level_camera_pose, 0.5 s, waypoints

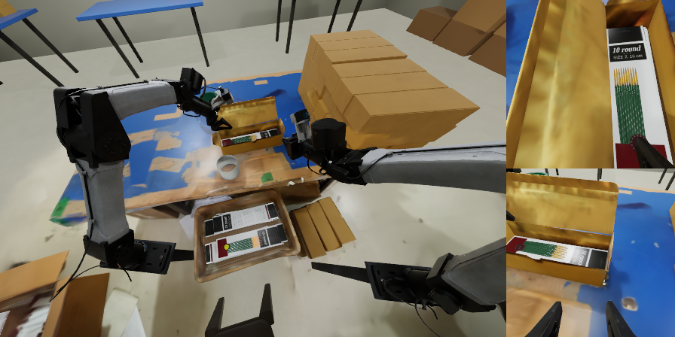R 119 399 373, -38 43 82, 91 0 42, 43. L -132 421 519, 66 71 26, 23 14 -96, 89. Camera 528, -4 85 52, 100 4 0
R530600343462543582591500542043 L467605380566571526523514404089

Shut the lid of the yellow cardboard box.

L470596372567570525523513404089
